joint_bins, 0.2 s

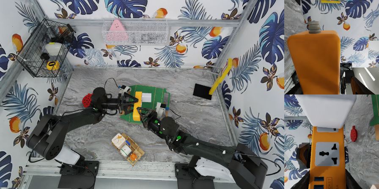R joints 54 64 24 36 4 90, 232 -11 234, 65 76 -8, -5 -6 -100, 49. L joints -26 89 41 47 65 -89, 269 5 242, 0 -100 -2, 2 -2 100, 72. Camera -116 -43 903, 56 3 -83, 3 -100 -1

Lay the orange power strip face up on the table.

128 108 122 111 132 127 105 154 115 124 89 135 160 185
